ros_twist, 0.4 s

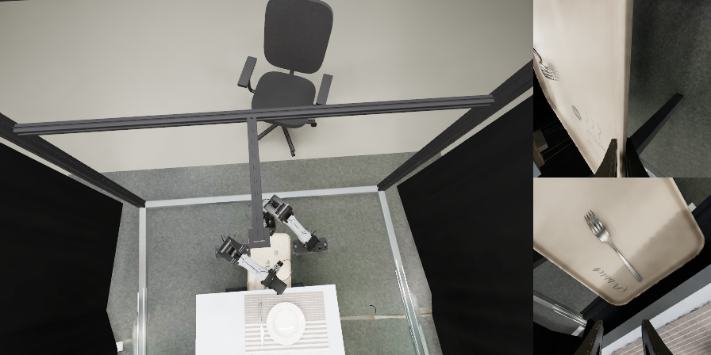R 165 -38 52, 1 -3 -100, 72 69 -1, 36. L -99 5 -110, 70 0 -72, -72 2 -70, 8. Camera 144 -39 1758, -32 2 -95, 7 100 0

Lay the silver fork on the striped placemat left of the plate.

right_twist: {linear: {x: -0.016, y: 0.000, z: -0.118}, angular: {x: -0.02, y: 0.01, z: 0.58}}
right_gripper: {position: 0.037}
left_twist: {linear: {x: 0.000, y: -0.001, z: 0.000}, angular: {x: -0.01, y: 0.00, z: 0.00}}
left_gripper: {position: 0.001}
